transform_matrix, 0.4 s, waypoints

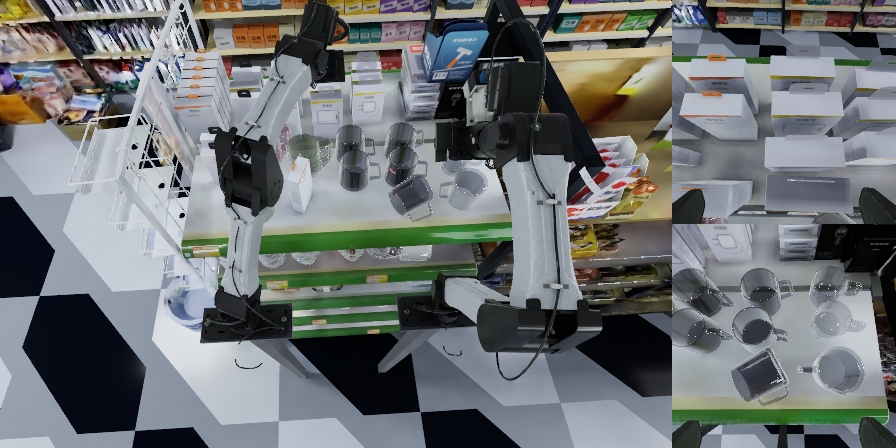R 259 -241 296, 64 1 -77, 1 -100 -1, 92. L 556 40 240, 73 1 -68, 2 -100 1, 91. Camera -188 23 827, 47 -2 -88, -6 -100 -1
right matrix: 0.770 0.005 0.639 0.259 0.000 -1.000 0.008 -0.241 0.639 -0.007 -0.769 0.296; gripper: 0.092
left matrix: 0.685 0.019 0.729 0.556 0.021 -1.000 0.006 0.040 0.728 0.011 -0.685 0.240; gripper: 0.091

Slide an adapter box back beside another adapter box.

right matrix: 0.769 0.007 0.640 0.259 0.001 -1.000 0.009 -0.241 0.640 -0.006 -0.769 0.296
left matrix: 0.753 -0.014 0.658 0.554 -0.013 -1.000 -0.006 0.123 0.658 -0.004 -0.753 0.223; gripper: 0.092
